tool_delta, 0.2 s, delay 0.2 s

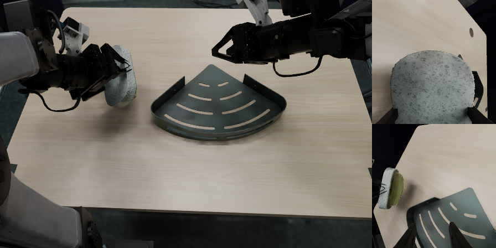R 68 422 429, -70 60 38, 71 54 46, 44. L -156 463 407, 52 68 51, 76 -64 8, 69. Camera 555, -2 85 52, 100 2 0

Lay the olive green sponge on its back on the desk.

R465500518488476477500 L463470439516481514495
